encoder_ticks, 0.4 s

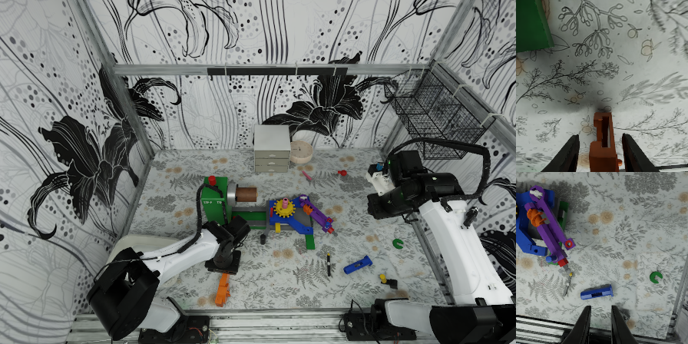R joints 3 74 83 -80 -3 -7, 257 -287 250, 34 5 -94, 16 -99 0, 22. L joints -42 82 46 -54 2 -32, 164 164 45, 1 1 -100, -16 -99 -1, 39. Camera -125 60 884, 64 -1 -77, -1 -100 0
2078,2885,2995,1133,2018,1972,22,1572,2979,2568,1435,2067,1682,39

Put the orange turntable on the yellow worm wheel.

2078,2885,2995,1133,2018,1973,20,1570,2982,2568,1438,2067,1681,35
